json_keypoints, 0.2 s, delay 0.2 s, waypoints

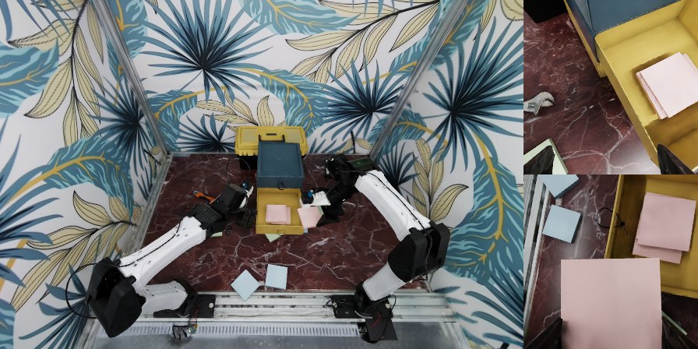R 251 -144 198, -13 44 -89, 98 17 -5, 75. L 279 110 174, 57 -32 -75, -47 -88 2, 82. Camera -131 63 877, 64 -2 -77, 0 -100 2
{"right": {"points": [265.9, -197.7, 304.6, 204.4, -152.6, 200.6, 297.4, -136.4, 195.6]}, "left": {"points": [209.7, 148.1, 264.9, 254.7, 64.6, 175.4, 302.4, 155.0, 173.4]}}

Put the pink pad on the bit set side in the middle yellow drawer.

{"right": {"points": [311.5, -120.3, 263.7, 279.1, -60.1, 158.1, 354.6, -65.5, 158.9]}, "left": {"points": [189.8, 153.8, 231.1, 262.6, 83.7, 149.0, 287.1, 182.2, 149.2]}}
